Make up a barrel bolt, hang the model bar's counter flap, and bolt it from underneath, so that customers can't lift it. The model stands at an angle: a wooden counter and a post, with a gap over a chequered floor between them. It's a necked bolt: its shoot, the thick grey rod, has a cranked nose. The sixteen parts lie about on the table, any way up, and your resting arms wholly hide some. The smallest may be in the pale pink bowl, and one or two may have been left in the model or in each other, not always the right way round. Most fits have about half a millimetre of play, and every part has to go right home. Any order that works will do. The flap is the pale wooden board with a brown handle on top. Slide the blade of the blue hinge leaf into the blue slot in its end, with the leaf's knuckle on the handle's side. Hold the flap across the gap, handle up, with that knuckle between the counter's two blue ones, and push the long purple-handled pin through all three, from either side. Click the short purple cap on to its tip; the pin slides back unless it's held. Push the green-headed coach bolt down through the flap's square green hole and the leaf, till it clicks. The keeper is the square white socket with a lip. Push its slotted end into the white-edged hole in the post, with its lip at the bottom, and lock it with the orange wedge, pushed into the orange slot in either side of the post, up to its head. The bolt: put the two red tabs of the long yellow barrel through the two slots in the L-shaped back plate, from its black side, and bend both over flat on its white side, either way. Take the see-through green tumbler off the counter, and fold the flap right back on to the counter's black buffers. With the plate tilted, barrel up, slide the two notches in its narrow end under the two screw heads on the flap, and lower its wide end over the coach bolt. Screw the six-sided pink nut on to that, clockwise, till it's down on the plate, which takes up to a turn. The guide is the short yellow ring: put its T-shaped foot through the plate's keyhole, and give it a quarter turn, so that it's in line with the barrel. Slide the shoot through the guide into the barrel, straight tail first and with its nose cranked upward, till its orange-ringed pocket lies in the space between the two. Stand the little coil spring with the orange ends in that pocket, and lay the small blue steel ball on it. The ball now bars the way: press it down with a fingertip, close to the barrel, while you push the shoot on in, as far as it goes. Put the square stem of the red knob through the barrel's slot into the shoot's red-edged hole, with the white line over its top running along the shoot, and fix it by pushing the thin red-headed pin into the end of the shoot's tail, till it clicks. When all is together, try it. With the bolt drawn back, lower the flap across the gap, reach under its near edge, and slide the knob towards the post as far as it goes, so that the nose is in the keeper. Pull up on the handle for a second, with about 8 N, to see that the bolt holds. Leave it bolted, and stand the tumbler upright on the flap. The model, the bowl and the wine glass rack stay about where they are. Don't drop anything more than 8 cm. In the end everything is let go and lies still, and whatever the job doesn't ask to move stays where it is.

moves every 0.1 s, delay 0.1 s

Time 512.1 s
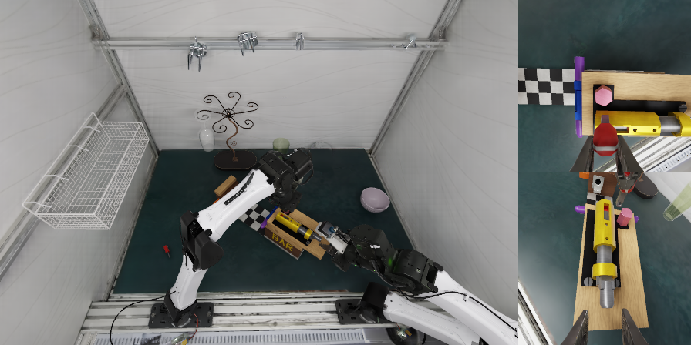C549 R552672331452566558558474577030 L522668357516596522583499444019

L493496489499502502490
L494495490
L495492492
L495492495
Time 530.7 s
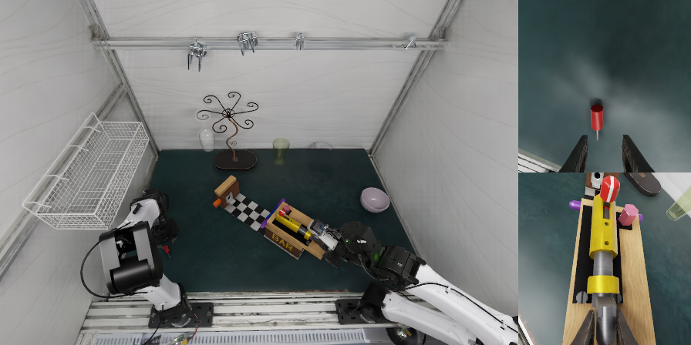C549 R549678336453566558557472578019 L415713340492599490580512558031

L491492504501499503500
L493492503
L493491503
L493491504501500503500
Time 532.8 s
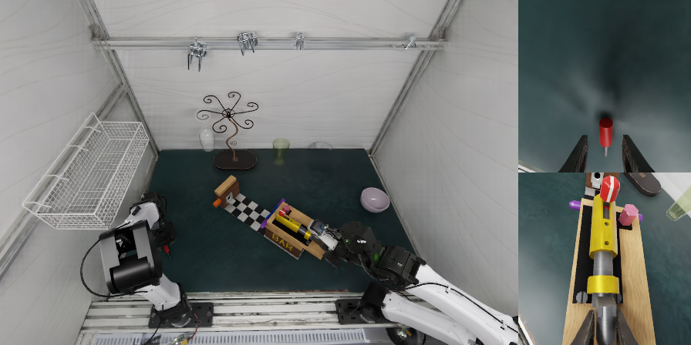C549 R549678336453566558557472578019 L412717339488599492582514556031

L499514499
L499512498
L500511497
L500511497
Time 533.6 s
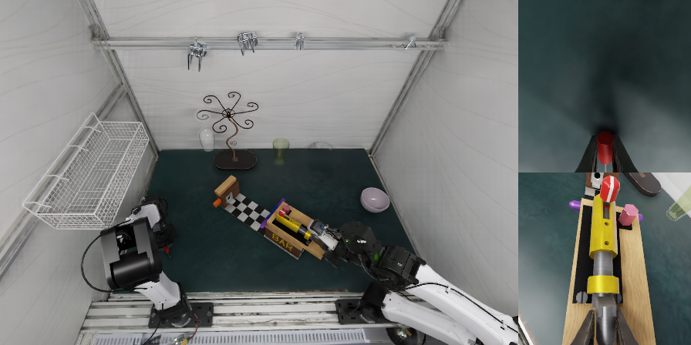C549 R549678336453566558557472578019 L412721339488599492582514555013

L500502500500500500488
L500502500500500500488
L506492502
L513482503
L526474506501499498490
L538466509503497497490
L544465511505494496490
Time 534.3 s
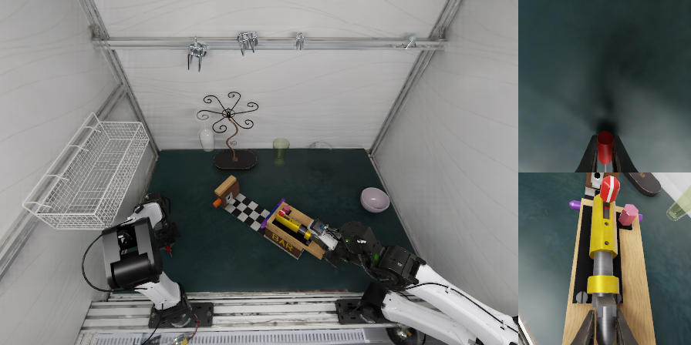C549 R549678336453566558557472578019 L415719340489599491583514554013

L547468510505492495490
L547473508504491493490
L534479503502492494490
L534478504503491494490
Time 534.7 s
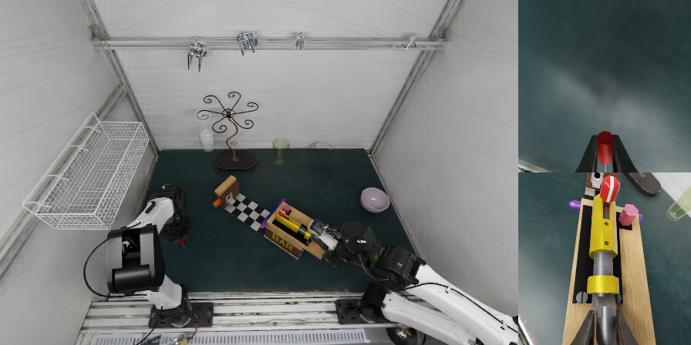C549 R549678336453566558557472578019 L428712345492600496582509556013

L537476506504491494490
L545473509505491494490
L535476507505493495490
L534476505504492495490
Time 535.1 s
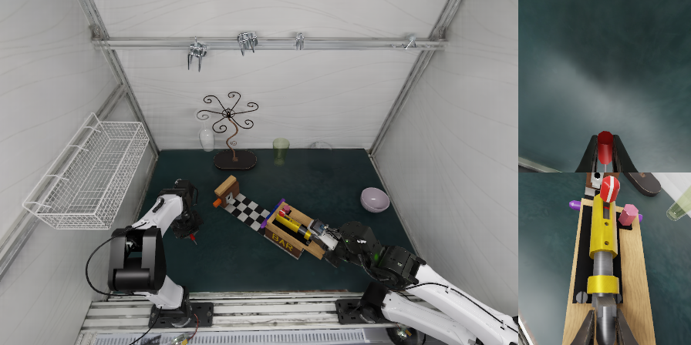C549 R549678336453566558557472578019 L439709348497600499580504560013

L536476505504492494490
L543473508505492494490
L535477505504493495490
L534477504503492494490
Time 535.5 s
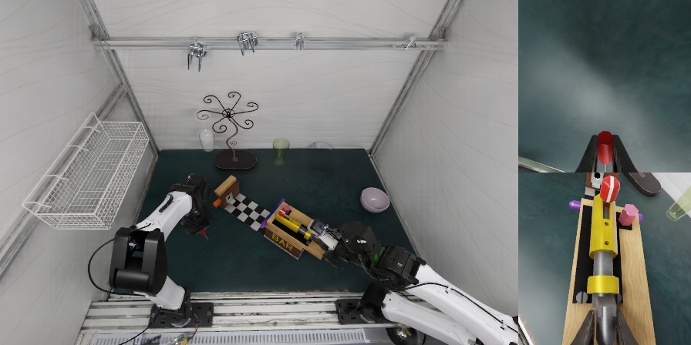C549 R549678336453566558557472578019 L450705351500600503577498564013

L536478504503492494490
L542475507504492494490
L534480504502494495490
L533482504501493495490
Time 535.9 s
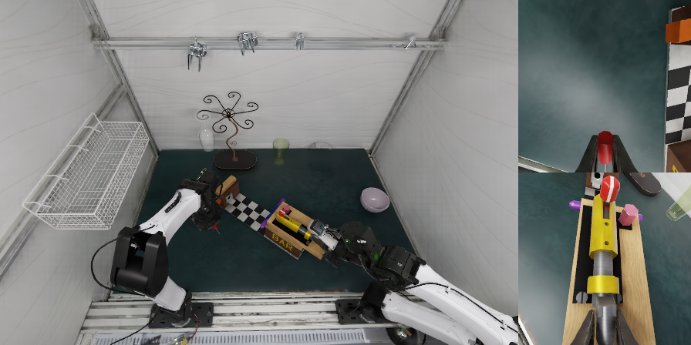C549 R549678336453566558557472578019 L460700354504600509574491567013

L535482504501492495490
L542479506502492494490
L534481503502494495490
L532482503501493495490
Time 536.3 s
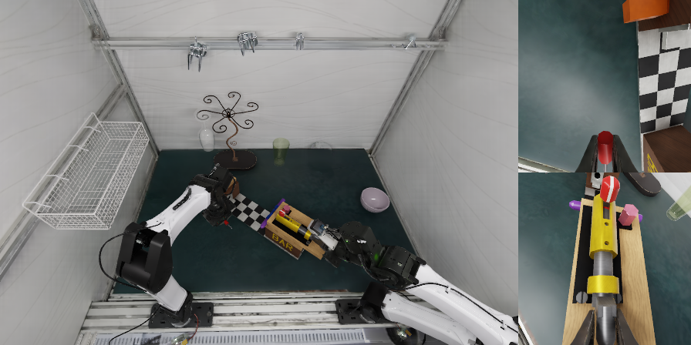C549 R549678336453566558557472578019 L471696357508599512570486570013

L534481504501493495490
L542478507502493494490
L533482503502495495490
L532482502502493495490
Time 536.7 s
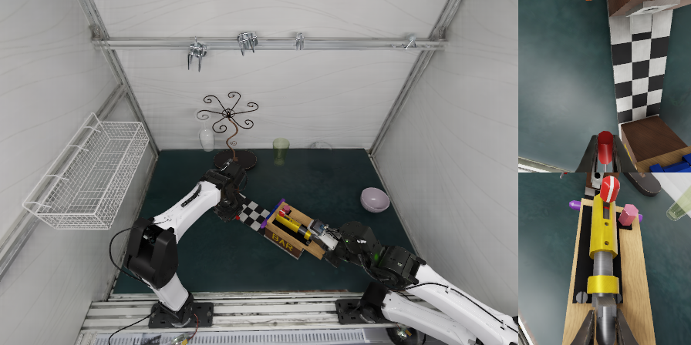C549 R549678336453566558557472578019 L481692361512598515567481572013

L534482504502493495490
L541478508503493494490
L533482504503495496490
L527483502502494496490
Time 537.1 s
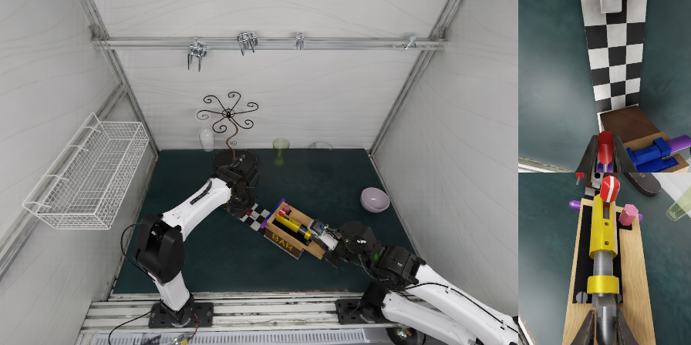C549 R549678336453566558557472578019 L492688363516597519562476574013

L523484502502494497490
L525484504502494497490
L523485502502496498490
L518487500501496498490
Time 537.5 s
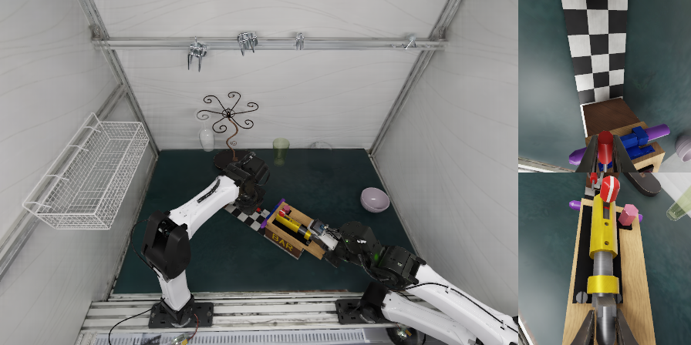C549 R549678336453566558557472578019 L500686366518596522558472576013

L513489498501497499490
L511490496
L511491494
L512491493
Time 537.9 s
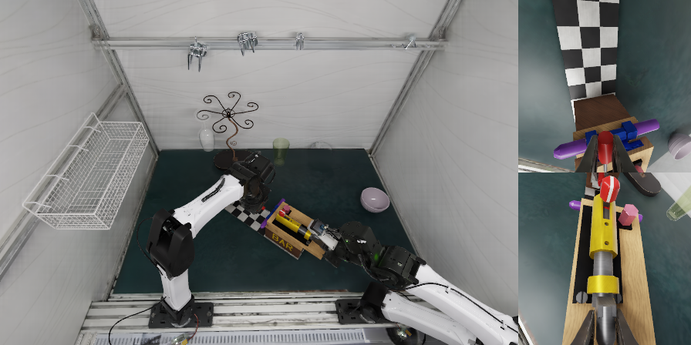C549 R549678336453566558557472578019 L504685366519595523556470577013

L512491492
L511491492501498500490
L508491494
L505492495
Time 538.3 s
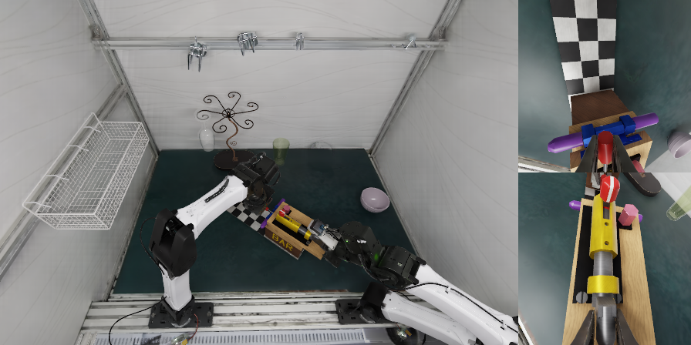C549 R549678336453566558557472578019 L507684365519595523556470577013

L503492497
L503492497
L504492497
L504492497
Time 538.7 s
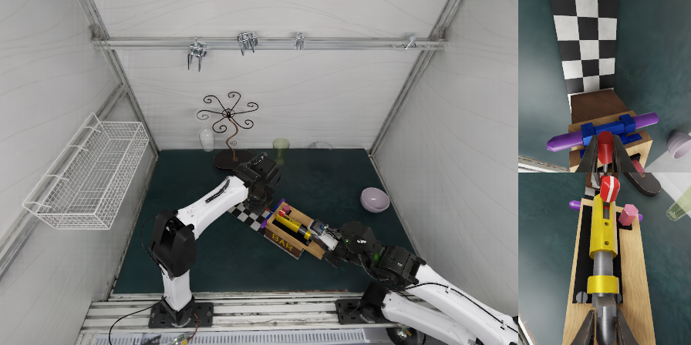C549 R549678336453566558557472578019 L507684365518595524555470578013

L503493497
L501496497
L499498498
hold
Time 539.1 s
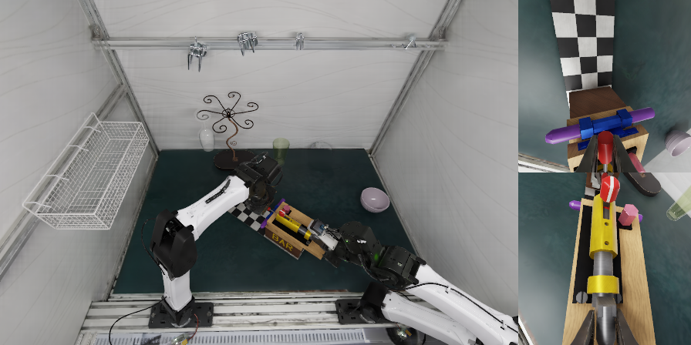C549 R549678336453566558557472578019 L508683364519595524555469578013

hold
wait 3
L502499498
L504499497
L505498496501500499490
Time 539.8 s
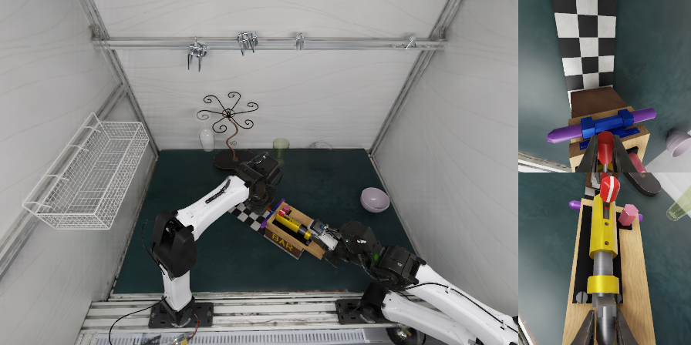C549 R549678336453566558557472578019 L508682364518595524555470578013

L504498496
L503498497
L503498498
L502498498
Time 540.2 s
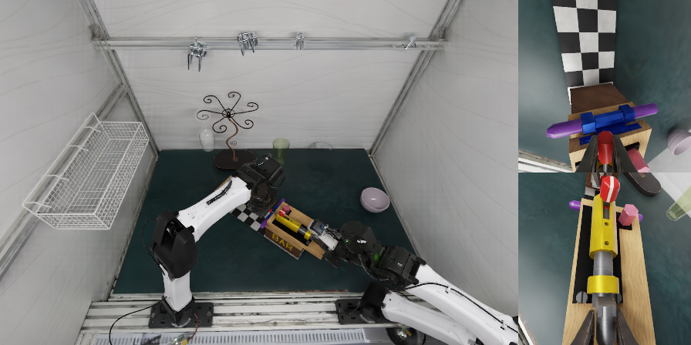C549 R549678336453566558557472578019 L509682363518595524555470578013

L501498499
L500498500
hold
hold
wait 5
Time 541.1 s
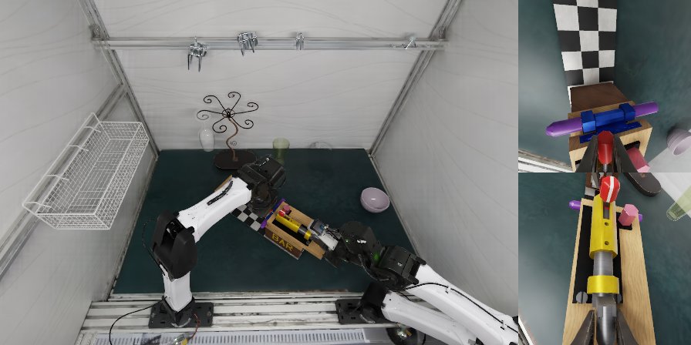C549 R549678336453566558557472578019 L510682362518595524555470578013

L500498500
hold
L501498500
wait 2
L502498500
L503498499
L504498498
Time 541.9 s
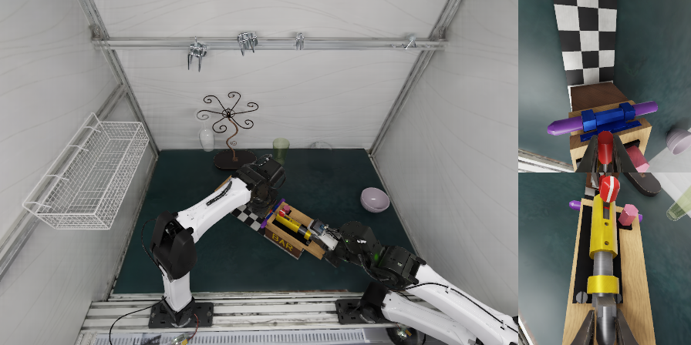C549 R549678336453566558557472578019 L510682362518595524555469578013

L505498499
L505498499
L505498499
L505498499
